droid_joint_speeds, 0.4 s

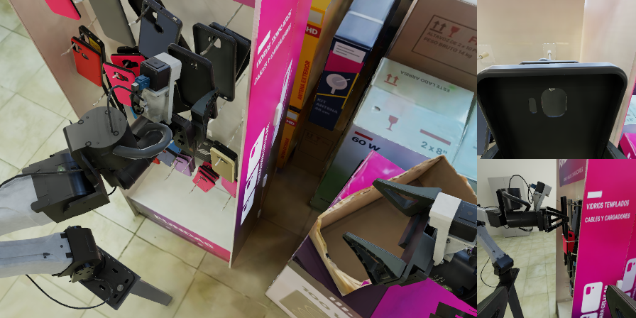R joints 9 76 50 40 -77 18, 281 -100 349, 6 100 5, 100 -6 -6, 92. L joints -31 52 47 4 -31 0, 324 216 354, 100 0 -3, 0 -100 -2, 74. Camera 65 -33 809, 37 24 -90, 54 -84 0

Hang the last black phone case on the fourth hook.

[0.00, 0.00, 0.00, 0.00, 0.00, 0.00, 0.00, 0.00, 0.03, 0.00, 0.03, -0.01, 0.01, 0.35]
